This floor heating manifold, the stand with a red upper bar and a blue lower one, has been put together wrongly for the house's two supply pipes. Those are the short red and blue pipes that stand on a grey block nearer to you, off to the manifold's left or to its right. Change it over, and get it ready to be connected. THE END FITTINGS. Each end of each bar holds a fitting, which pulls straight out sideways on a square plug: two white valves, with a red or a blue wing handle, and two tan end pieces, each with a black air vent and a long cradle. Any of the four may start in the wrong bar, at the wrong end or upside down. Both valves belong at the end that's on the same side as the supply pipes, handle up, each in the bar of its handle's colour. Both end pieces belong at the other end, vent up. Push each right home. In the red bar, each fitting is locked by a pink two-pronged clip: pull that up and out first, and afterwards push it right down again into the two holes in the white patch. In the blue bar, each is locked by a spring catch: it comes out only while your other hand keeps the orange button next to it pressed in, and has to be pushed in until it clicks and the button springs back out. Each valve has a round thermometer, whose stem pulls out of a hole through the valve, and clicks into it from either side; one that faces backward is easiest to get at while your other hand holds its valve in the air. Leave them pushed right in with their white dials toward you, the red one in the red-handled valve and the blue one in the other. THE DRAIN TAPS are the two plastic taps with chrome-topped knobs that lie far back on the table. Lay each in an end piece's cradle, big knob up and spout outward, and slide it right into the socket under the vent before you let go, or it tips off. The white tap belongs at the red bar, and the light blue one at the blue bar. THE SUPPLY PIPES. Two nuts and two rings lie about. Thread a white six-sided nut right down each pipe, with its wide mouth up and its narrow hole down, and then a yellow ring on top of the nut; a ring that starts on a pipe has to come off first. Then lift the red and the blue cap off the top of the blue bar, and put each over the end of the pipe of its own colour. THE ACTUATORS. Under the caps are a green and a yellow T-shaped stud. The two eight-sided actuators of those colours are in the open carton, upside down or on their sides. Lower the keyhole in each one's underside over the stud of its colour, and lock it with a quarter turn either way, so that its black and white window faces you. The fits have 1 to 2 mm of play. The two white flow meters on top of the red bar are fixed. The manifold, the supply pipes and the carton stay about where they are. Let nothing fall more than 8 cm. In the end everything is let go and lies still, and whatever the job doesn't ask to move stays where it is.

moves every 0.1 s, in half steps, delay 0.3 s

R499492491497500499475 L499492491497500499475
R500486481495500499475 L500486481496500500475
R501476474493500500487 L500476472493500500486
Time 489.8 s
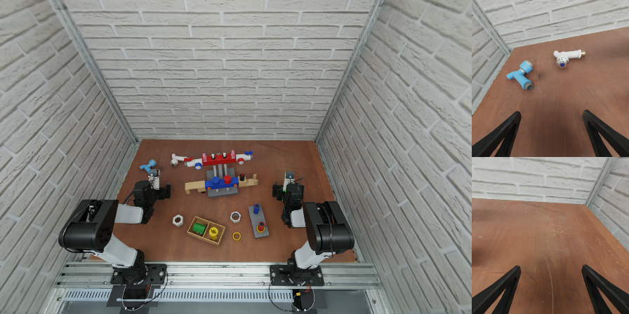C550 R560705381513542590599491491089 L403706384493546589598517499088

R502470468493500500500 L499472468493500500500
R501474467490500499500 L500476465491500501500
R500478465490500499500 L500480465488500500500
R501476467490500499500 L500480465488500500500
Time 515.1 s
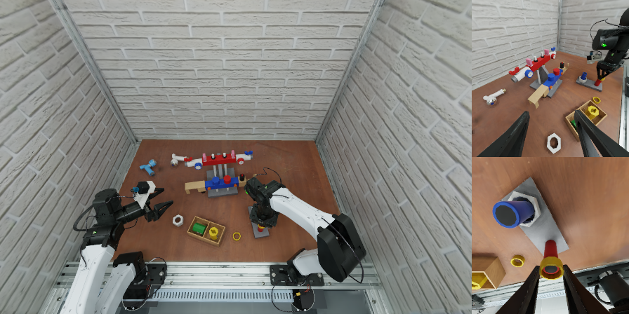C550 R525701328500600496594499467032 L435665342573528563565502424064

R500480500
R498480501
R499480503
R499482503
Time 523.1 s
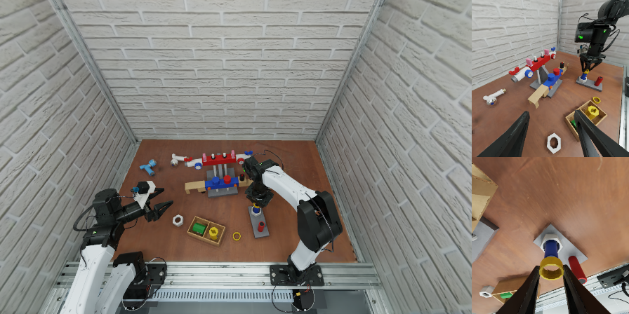C550 R522699349500600498580499440032 L435665342573528563565502424063

hold
hold
hold
R497506499500498500490
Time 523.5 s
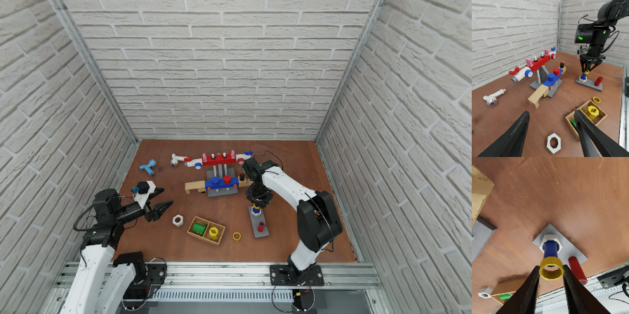C550 R522699349499600498580500440032 L435665342573528563565502424063

R495510499501494502490
R496510500
R494506501
R496500500
hold
R497504499
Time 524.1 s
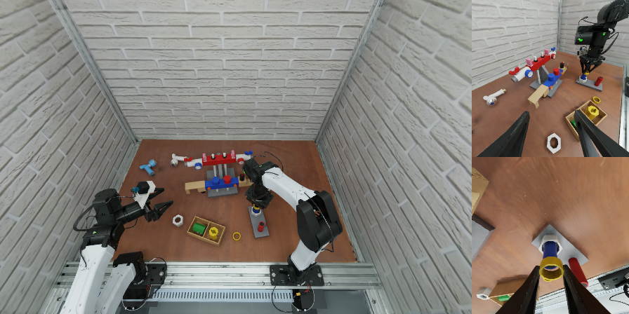C550 R521700349499600498580500440032 L435665342573528563565502424063

R496506500
R497510499
R499514498
R499512498
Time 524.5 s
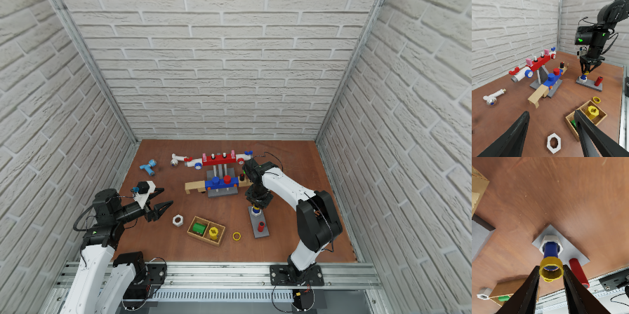C550 R521701349499600498580500440032 L435665342573528563565502424063

R497506499
hold
hold
hold
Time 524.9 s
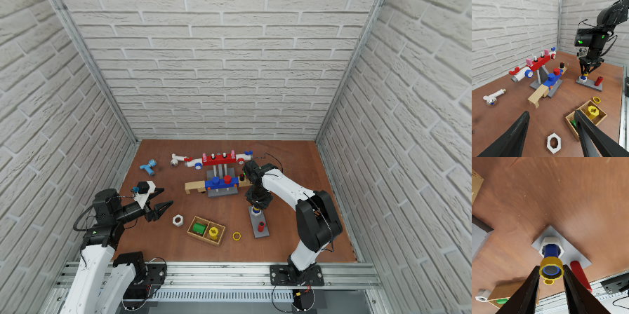C550 R521703349498600499580501440032 L435665342573528563565502424063

R497514502
R496526505502496499490
R495538508
R493544511503498501490
R497540507
R500532500499498498490
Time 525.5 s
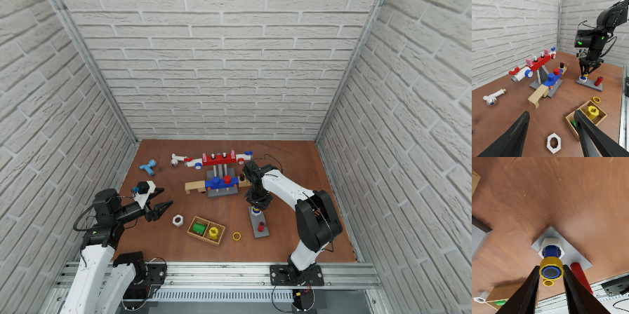C550 R521705349498600499581501441032 L435665342573528563565502424063

R500518500
R500510500
R500508500
R500508500
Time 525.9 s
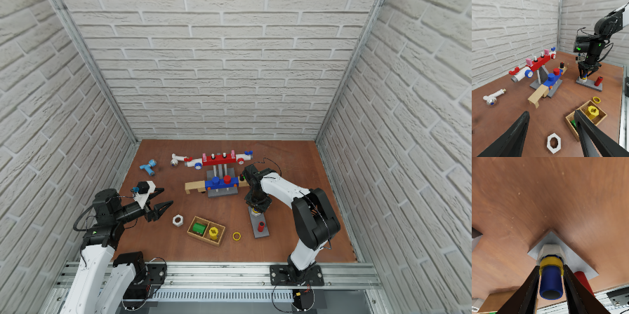C550 R521710349498600499581501441032 L435665342573528563565502424063

R500508500
R502508499
R502506499
hold
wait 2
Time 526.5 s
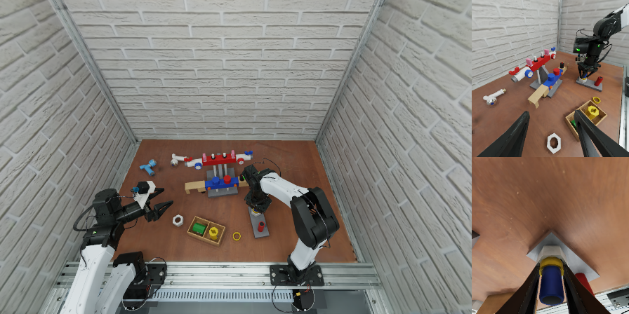C550 R521711349499600499581500442032 L435665342573528563565502424063

hold
R500500500500500500519 L500526500485498514500
R500500500500500500519 L498550501473496528500
R500500500500500500517 L486588497453492557500
R510502494 L472616492436490580500
R513482487494502494500 L460624484431490595500
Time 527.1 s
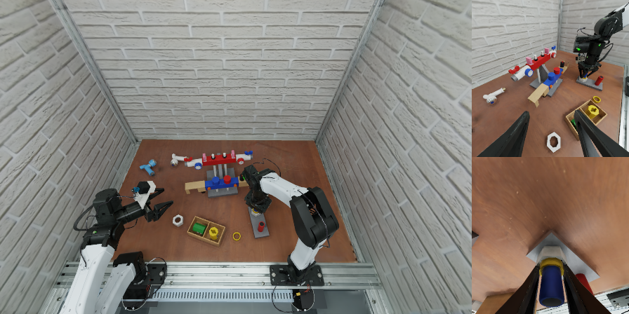C550 R520711350497600500582503442049 L435667342572534561565500424063

R516462483493502492500 L450622479431492602500
R517438478490500492500 L448606480435494600500
R512414486495502496500 L448588484441496596500
R500412507505502501500 L455578487444498592500
